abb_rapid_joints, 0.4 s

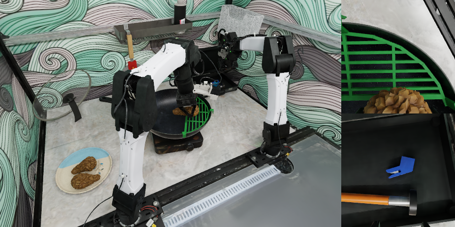R joints -11 116 98 -43 1 1, 496 -407 136, 49 -11 -86, -21 -98 1, 36. L joints -54 108 112 -88 12 68, 187 -12 214, -12 -21 -97, -85 53 -2, 55. Camera -291 292 665, 70 -32 -64, -42 -91 -1
T_ROB_R: MoveAbsJ [-10.9,115.5,98.1,-43.0,0.8,1.1], vmax, fine, tool0;
T_ROB_R: g_MoveTo 36.0;
T_ROB_L: MoveAbsJ [-53.8,107.8,111.7,-88.2,12.1,67.7], vmax, fine, tool0;
T_ROB_L: g_MoveTo 54.9;

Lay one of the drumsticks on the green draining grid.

T_ROB_R: g_MoveTo 37.0;
T_ROB_L: MoveAbsJ [-55.3,107.4,105.8,-80.7,16.7,70.7], vmax, fine, tool0;
T_ROB_L: g_MoveTo 52.1;
